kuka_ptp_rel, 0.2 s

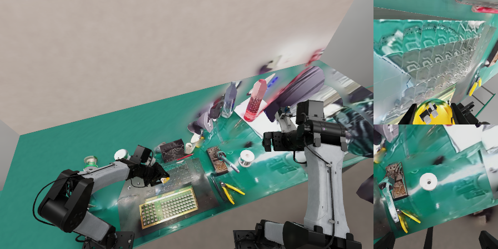R joints -13 76 98 -84 -7 -12, 273 -353 317, 48 0 -87, 1 -100 0, 95. L joints -24 90 43 -19 32 -56, 256 99 53, 10 -62 -78, 39 -70 60, 39. Camera -103 -30 876, 65 2 -76, 0 -100 -2

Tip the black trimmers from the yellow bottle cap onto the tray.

L: PTP_REL {A1 -0.13, A2 2.48, A3 0.77, A4 -1.64, A5 6.39, A6 -8.03}
L: GRIP(35.0)
